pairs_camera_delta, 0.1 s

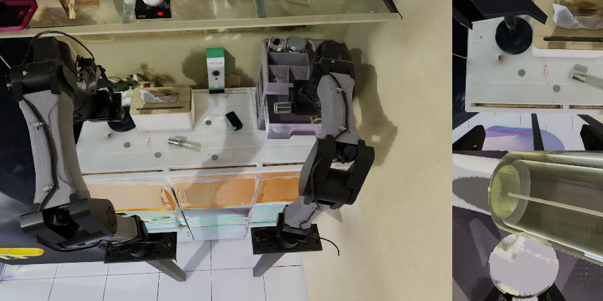R 206 -136 812, -19 12 97, 4 99 -12, 33. L -319 -94 676, -2 9 100, 100 -8 3, 92. Camera 779, 0 -52 -85

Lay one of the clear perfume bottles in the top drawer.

R: position x=-8 y=+11 z=-8 rotation rx=-1.1 ry=-0.7 rz=+0.4 grip=-6 | L: position x=+0 y=+0 z=+0
